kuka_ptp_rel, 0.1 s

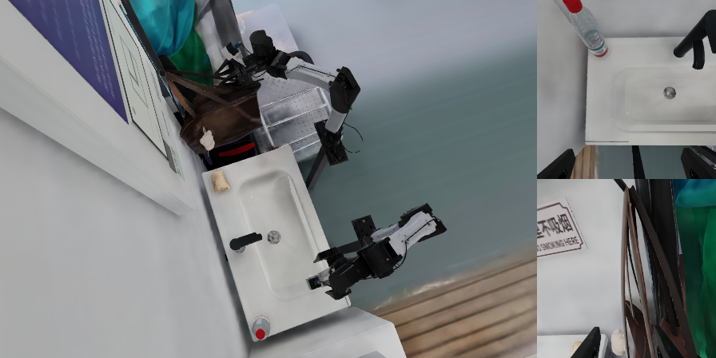R joints -49 90 74 5 -57 3, 393 -465 354, 98 15 -10, 12 -97 -21, 48. L joints 13 76 98 -83 6 10, 275 278 322, 50 2 -87, 3 -100 -1, 95. Camera 431 208 1438, -8 -24 -97, -95 31 0

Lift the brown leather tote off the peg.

R: PTP_REL {A1 0.36, A2 0.57, A3 -0.31, A4 2.26, A5 0.17, A6 1.22}
R: GRIP(47.5)
